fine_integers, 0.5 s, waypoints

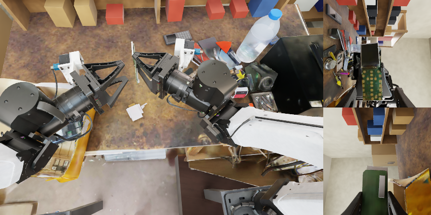R 355 -11 204, 64 76 -4, -3 -2 -100, 38. L 320 32 214, 55 -83 -2, 2 -1 100, 58. Camera 86 -17 590, 36 -8 -93, -11 -99 4
35461,-1056,20406,-15338,5682,-5321,3810,32045,3207,21359,15334,4748,4464,5826

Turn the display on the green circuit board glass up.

35489,-1074,20849,-15167,5623,-5429,3330,32322,2476,21006,15337,4747,4470,5784
